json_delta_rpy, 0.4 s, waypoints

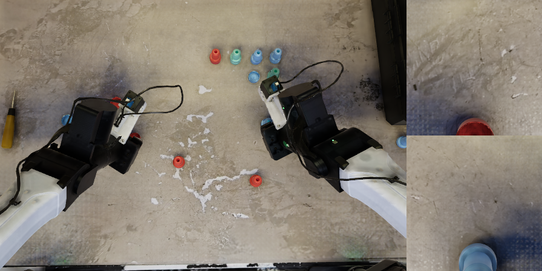R 321 -147 41, 38 19 -91, 43 -90 -1, 40. L 306 161 35, 39 -25 -89, -55 -84 0, 43. Camera 155 11 752, 21 -1 -98, -2 -100 1

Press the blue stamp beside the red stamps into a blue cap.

{"right": {"position": {"x": 7.9, "y": 4.2, "z": -8.1}, "rotation": {"roll": 0.3, "pitch": -1.3, "yaw": -0.1}}, "left": {"position": {"x": 5.2, "y": -3.8, "z": -15.9}, "rotation": {"roll": 0.3, "pitch": 0.4, "yaw": 0.0}, "grip": 0.47}}
